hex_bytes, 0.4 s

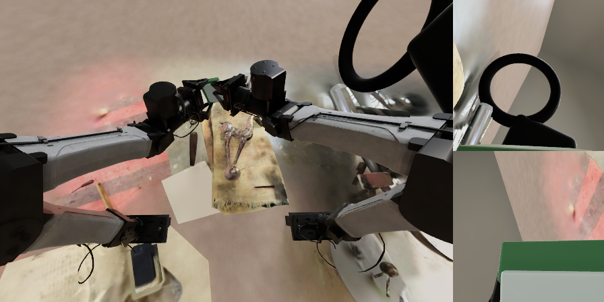R -31 381 349, -75 30 59, 12 94 -32, 27. L -62 412 361, 53 27 80, -13 -91 40, 75. Camera 857, 0 93 35, 100 0 0

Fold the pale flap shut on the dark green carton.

7F880769E80D7DB7F9B7C8057F97FF800800800423
